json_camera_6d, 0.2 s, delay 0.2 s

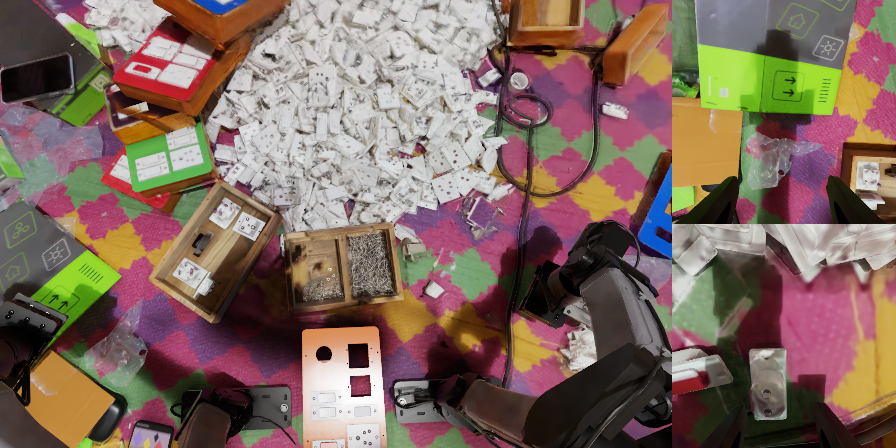R 392 152 732, 16 37 91, -52 82 -24, 50. L -440 158 545, -36 4 93, 47 -85 22, 65. Camera 769, 0 -25 -97
{"right": {"position": [0.392, 0.152, 0.732], "rotation": [0.839, 0.436, -0.325, -0.520, 0.819, -0.242], "gripper": 0.050}, "left": {"position": [-0.440, 0.158, 0.545], "rotation": [-0.804, -0.519, -0.290, 0.470, -0.853, 0.224], "gripper": 0.065}}

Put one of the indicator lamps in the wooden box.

{"right": {"position": [0.397, 0.148, 0.738], "rotation": [0.844, 0.425, -0.327, -0.505, 0.835, -0.219], "gripper": 0.051}, "left": {"position": [-0.440, 0.158, 0.545], "rotation": [-0.804, -0.519, -0.290, 0.470, -0.854, 0.225], "gripper": 0.065}}
